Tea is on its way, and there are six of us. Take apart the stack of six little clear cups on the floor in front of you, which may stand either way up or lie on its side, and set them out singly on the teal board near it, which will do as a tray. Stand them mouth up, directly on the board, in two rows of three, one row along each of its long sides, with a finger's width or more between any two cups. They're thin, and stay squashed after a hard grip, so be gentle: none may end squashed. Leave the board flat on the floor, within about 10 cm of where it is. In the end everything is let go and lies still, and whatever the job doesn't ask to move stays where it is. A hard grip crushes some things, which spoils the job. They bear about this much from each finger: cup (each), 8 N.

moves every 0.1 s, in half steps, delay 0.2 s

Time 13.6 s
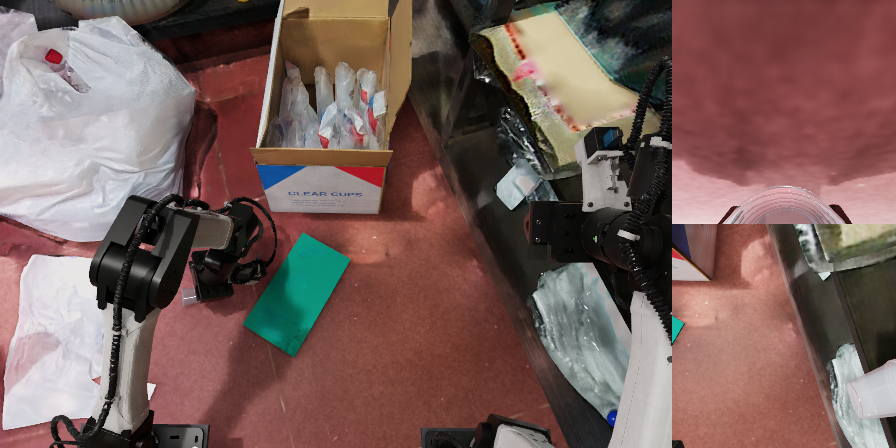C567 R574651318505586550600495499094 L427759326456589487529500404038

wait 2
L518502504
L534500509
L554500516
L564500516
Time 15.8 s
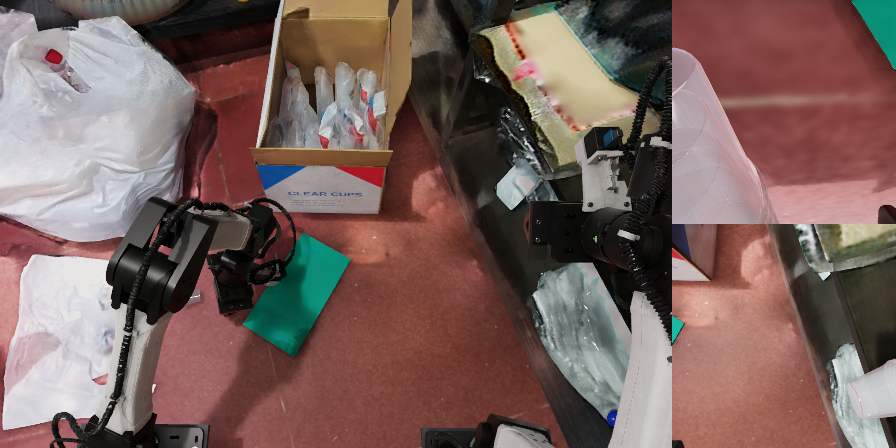C567 R574651318505586550600495499094 L439760325472595485531494405084

L535482546534506441500
L536478548536506441500
L538474554538506440500
L538472554540506440500
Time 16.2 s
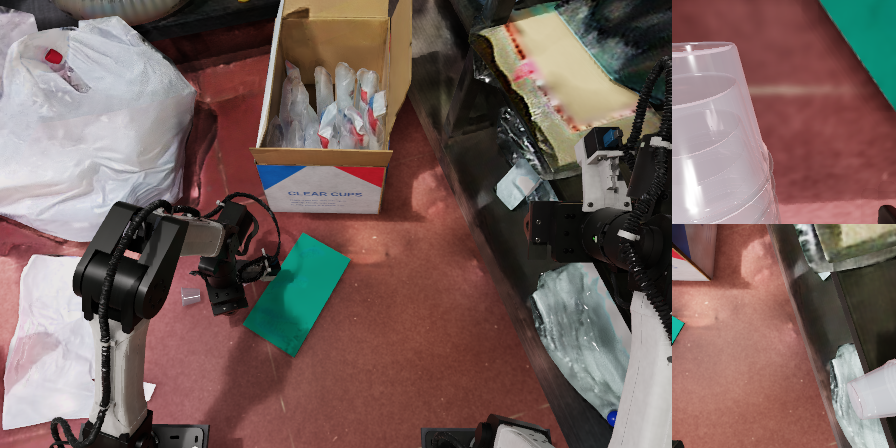C567 R574651318505586550600495499094 L440761325495599491532493405084

L536474557541506439500
L536476555541506439500
L536474555541506439500
L536472557543506438500
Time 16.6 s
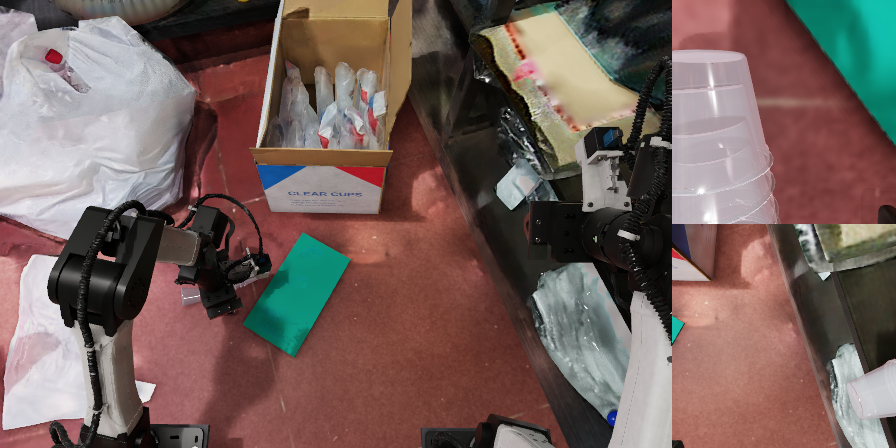C567 R574651318505586550600495499094 L442762325520598498533492406084

L539476554543506438500
L536478548544506440500
L531484539540506441500
L529486531538508442500
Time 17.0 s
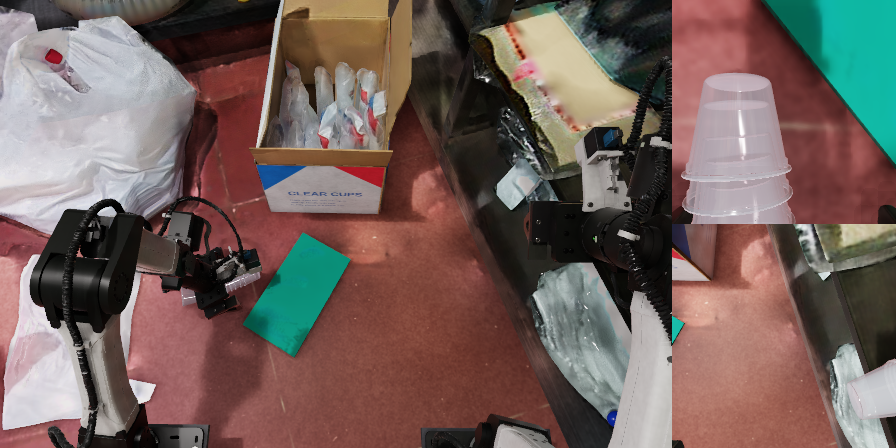C567 R574651318505586550600495499094 L445761328543590509534493406084

L528482534540506441500
L528484528539506444500
L526486520537506444500
L521486515531506461495
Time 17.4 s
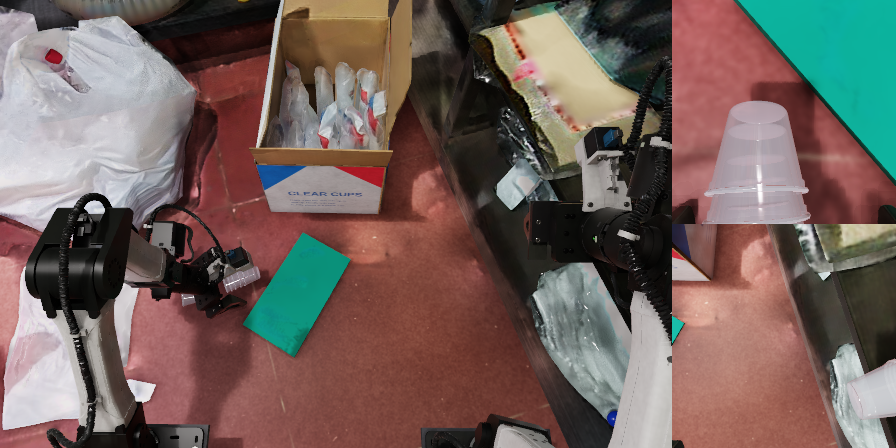C567 R574651318505586550600495499094 L447762331565574519534494406084

L515486508524506475495
L510486506520504488495
L507486502516504491495
L505488503515504494495
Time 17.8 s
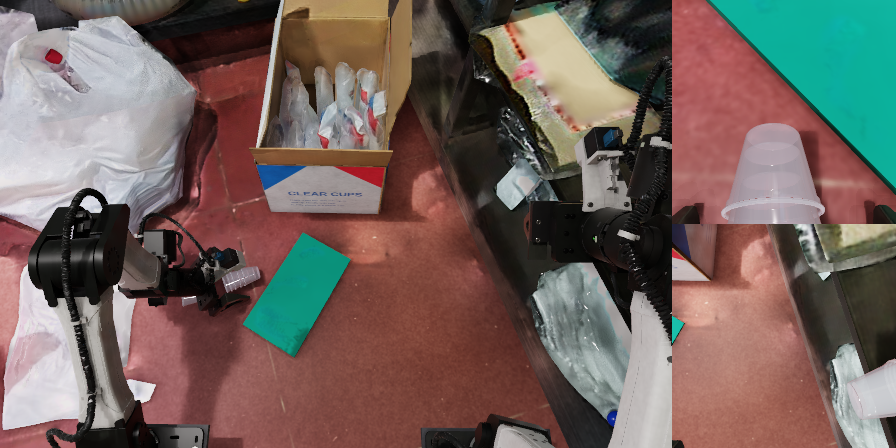C567 R574651318505586550600495499094 L449762333575562523533496406079

L505486503513504494495
L506488507513504494495
L505488509514504496495
L501490512512502497500
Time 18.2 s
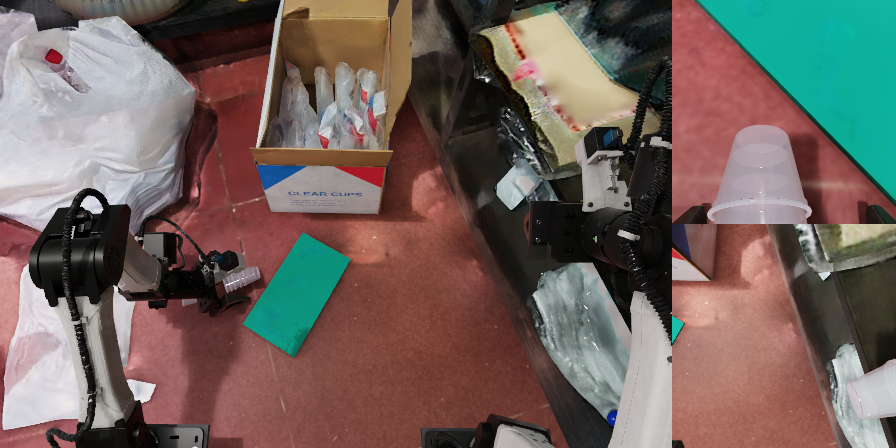C567 R574651318505586550600495499094 L449761331576561523532496405071

L500494508508502500500
L499496504
hold
hold
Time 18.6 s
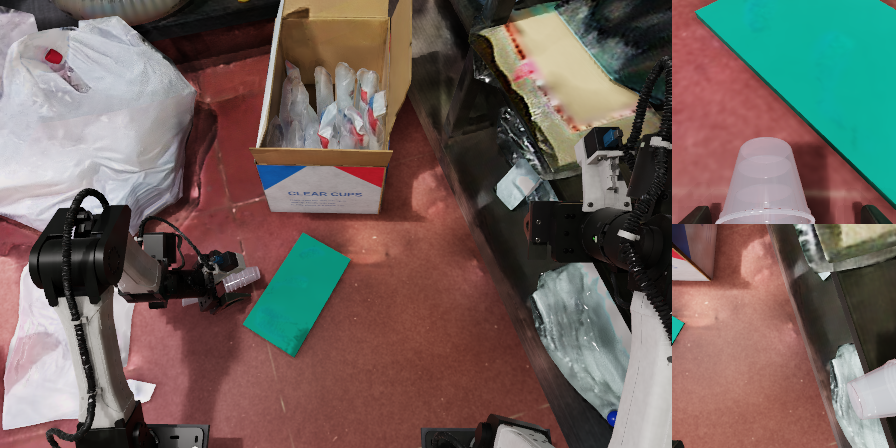C567 R574651318505586550600495499094 L450760333577558525531500405069

L500498500500500500495
L500498500500500500495
L500500500500500500495
L501498502500500500495
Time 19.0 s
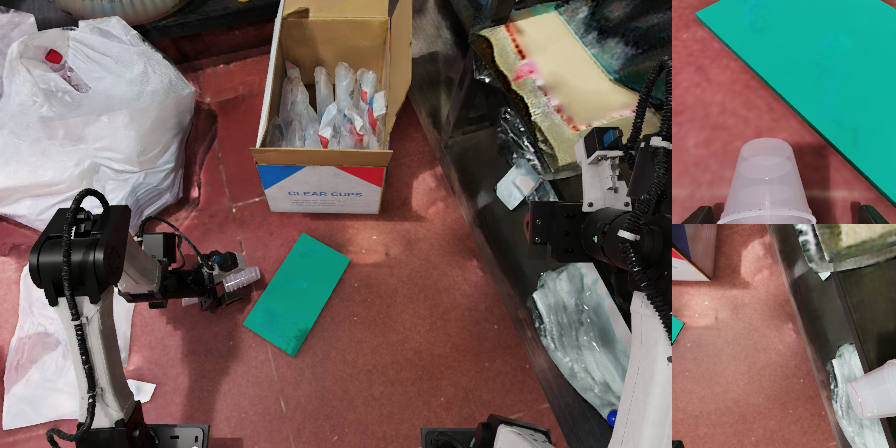C567 R574651318505586550600495499094 L450760333577558525530501405064

L499498502500500500495
L501498502500500500495
L499498502500498500495
L501498502500500500495
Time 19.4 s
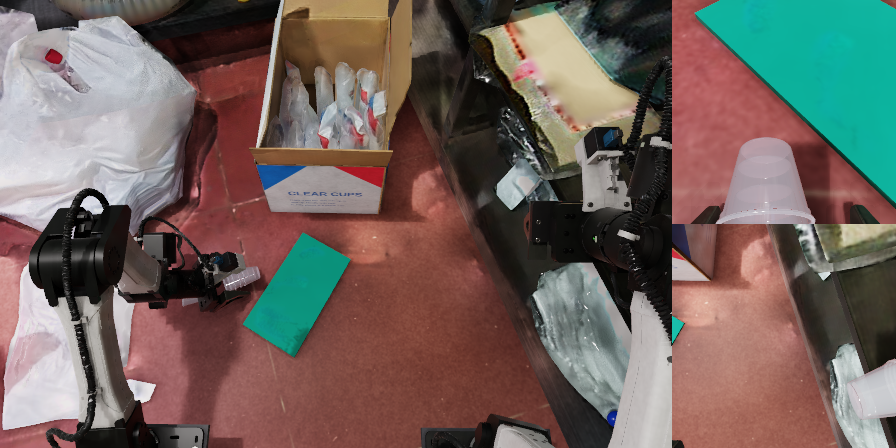C567 R574651318505586550600495499094 L450760333577558525530501405057

hold
hold
hold
hold
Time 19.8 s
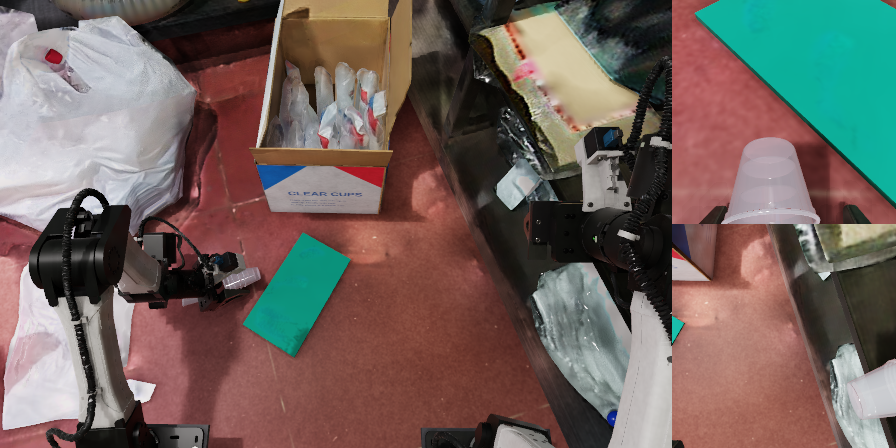C567 R574651318505586550600495499094 L450760333577558525530501405053

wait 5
L502500508
L506500515
L505498517500498500495
L502500516500498500495
L503500510498498501495
L504502507498498501495
L504502507498500501495
L504502507500500500495
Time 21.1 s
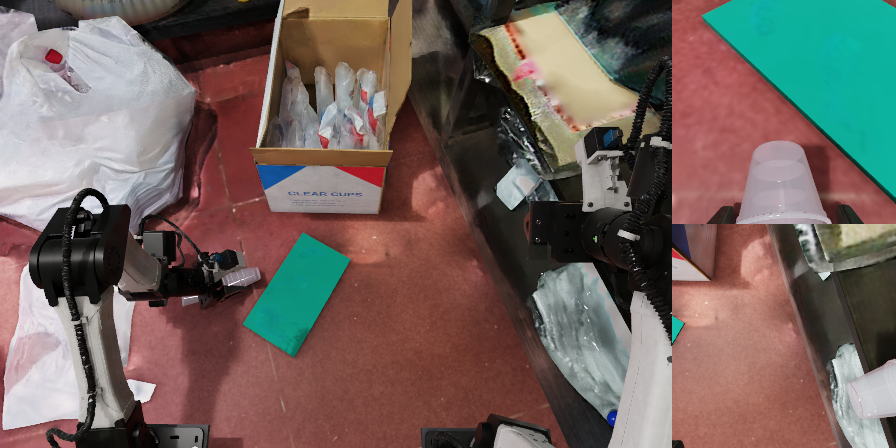C567 R574651318505586550600495499094 L450760334577558526531501405045

L502502506500500500495
L500504500498498501495
L499504498498500501495
L499504498498500501495
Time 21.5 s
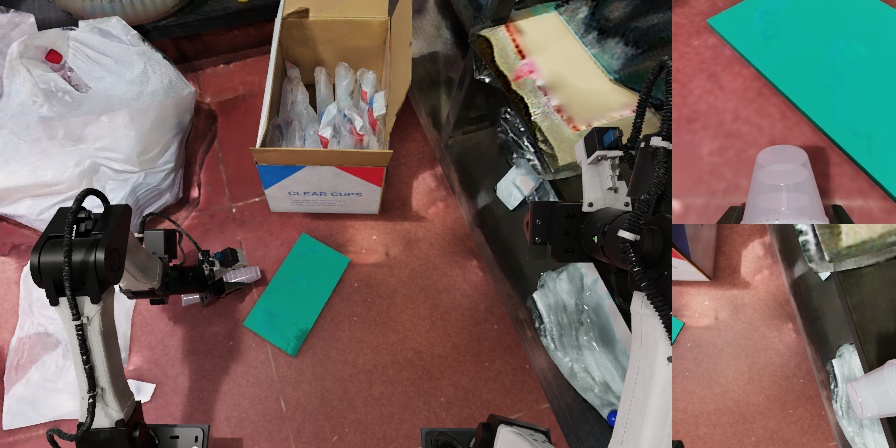C567 R574651318505586550600495499094 L450760335577558526531501405039

L499504498
L499504498
L499504498501500502509
L499504498
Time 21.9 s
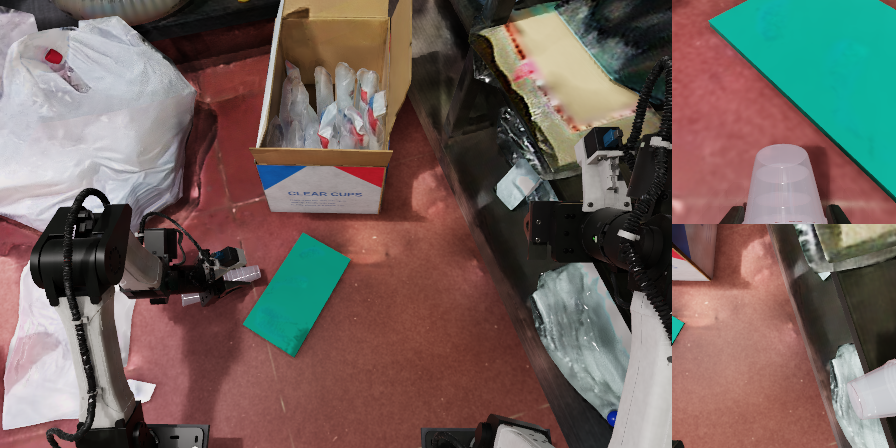C567 R574651318505586550600495499094 L450760335577558526531501405037

L499504498
L499504496
L499504496
L499504496
L499504496
L499502496
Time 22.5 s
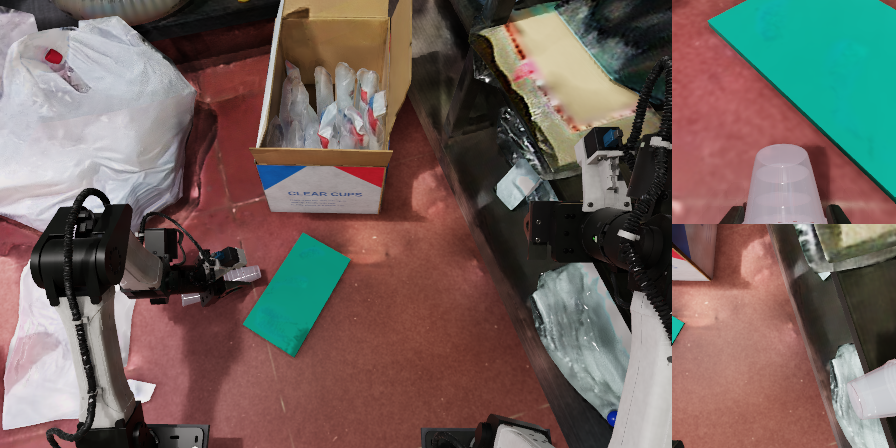C567 R574651318505586550600495499094 L450760335577558526531501405038

L499502496
L497496497493500514500
L496492495489502530500
L493486496487502543500
L489480497483502550500
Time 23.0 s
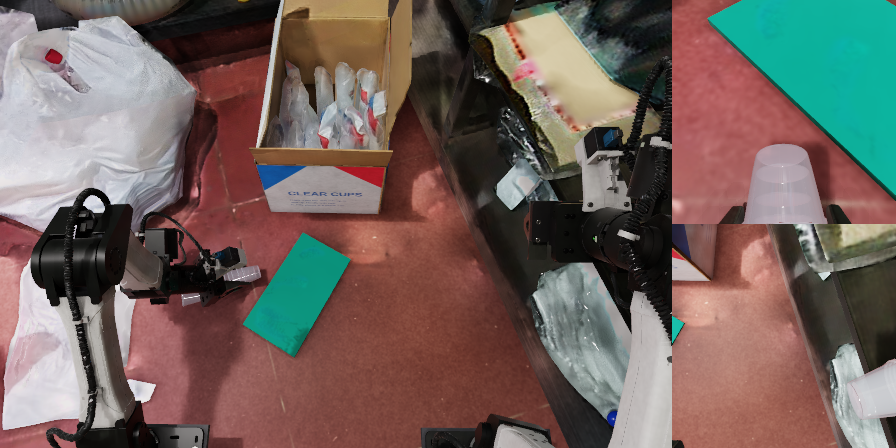C567 R574651318505586550600495499094 L451760335575561525531501405038

L483478498483500552500
L478476502484500554500
L478474502484500554500
L478470502484498556500
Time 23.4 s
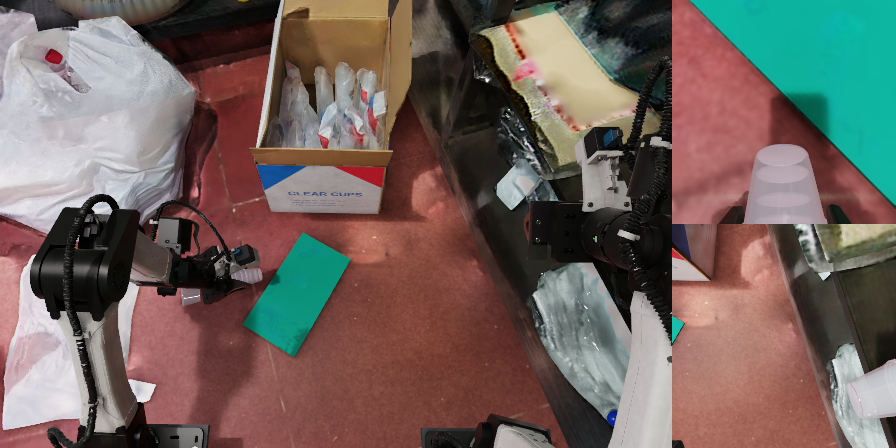C567 R574651318505586550600495499094 L451758334559579518527501404038

L479466499484498554500
L480464495486498554500
L485454490488502553500
L489446482490506555500
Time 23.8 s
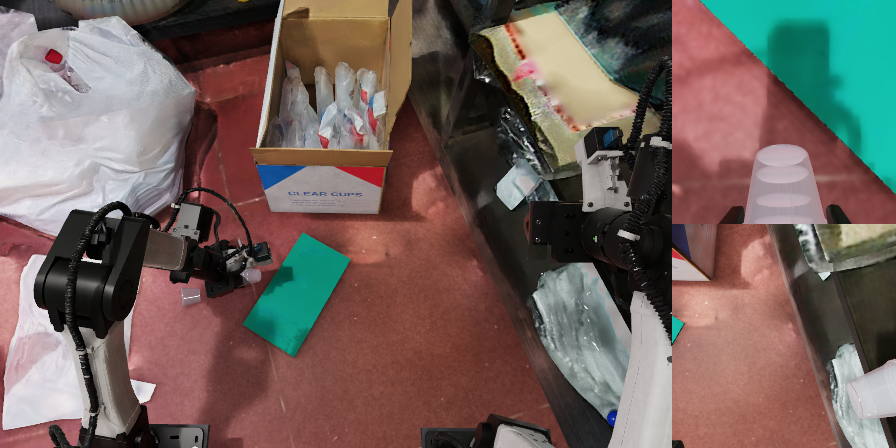C567 R574651318505586550600495499094 L451756333540591512524502403038

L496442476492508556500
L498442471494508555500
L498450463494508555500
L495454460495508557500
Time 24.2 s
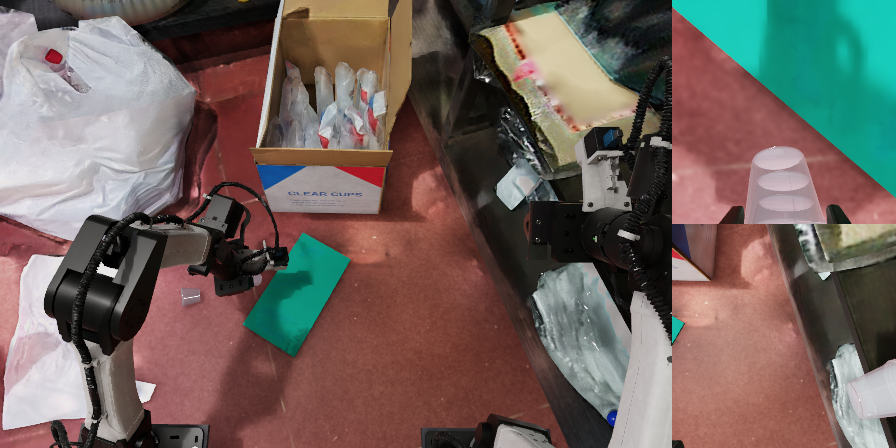C567 R574651318505586550600495499094 L454751330514599505516503401037

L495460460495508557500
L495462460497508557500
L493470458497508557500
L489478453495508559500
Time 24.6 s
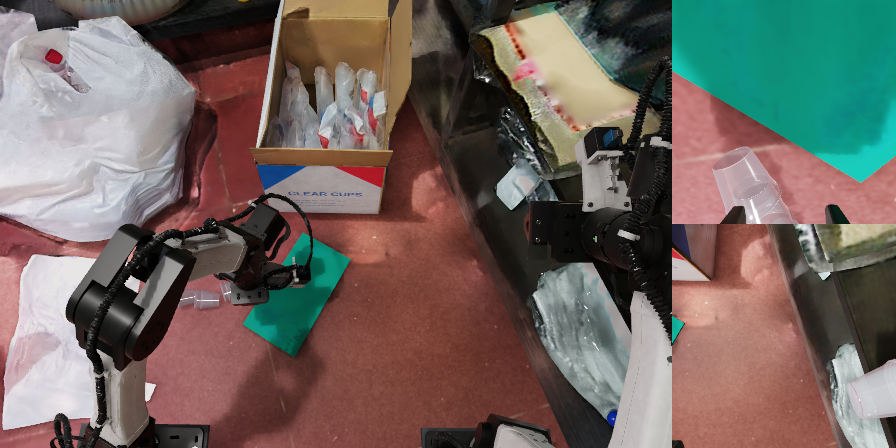C567 R574651318505586550600495499094 L458748323491600502506503400037

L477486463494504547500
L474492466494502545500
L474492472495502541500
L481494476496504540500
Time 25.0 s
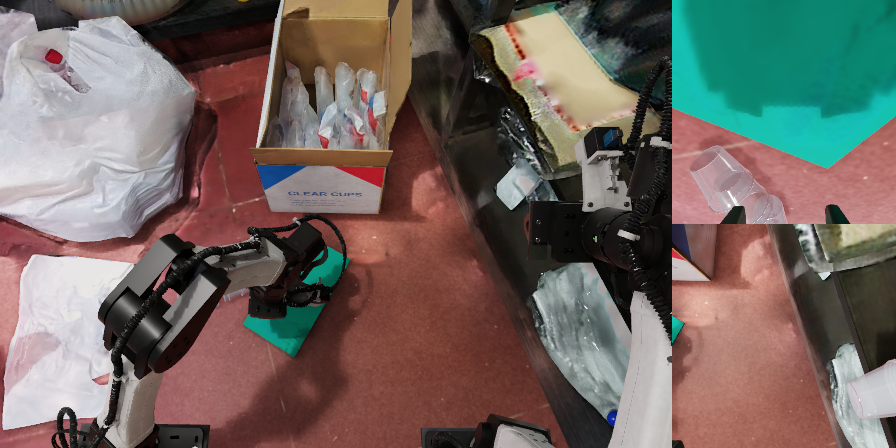C567 R574651318505586550600495499094 L461747317472596502498502400037

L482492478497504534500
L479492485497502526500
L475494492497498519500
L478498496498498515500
